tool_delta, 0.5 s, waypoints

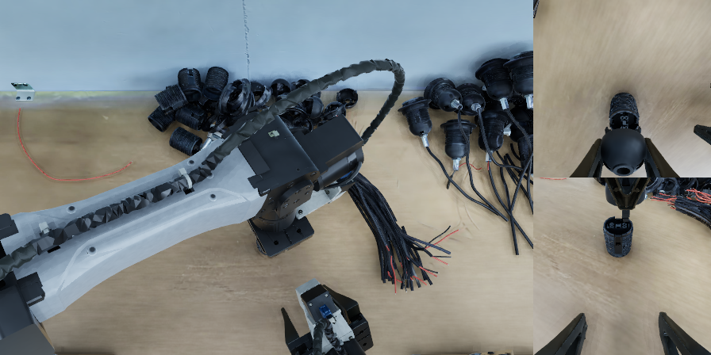R 59 654 49, -39 56 73, 88 -1 47, 67. L 9 599 151, 2 100 0, 47 -1 -89, 37. Camera 687, 0 93 35, 100 0 0

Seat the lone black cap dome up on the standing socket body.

R499500500500501500501 L492501505500497500495
